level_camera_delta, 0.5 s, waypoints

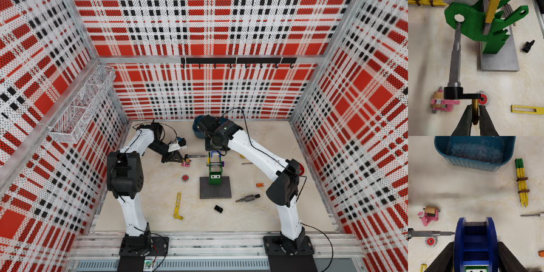R 54 678 508, -3 86 51, 100 2 3, 47. L -117 758 478, 71 70 -8, 2 -13 -99, 8. Camera 895, 0 77 64, 100 0 0

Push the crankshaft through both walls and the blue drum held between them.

R499512500500499499487 L500500500500500500492
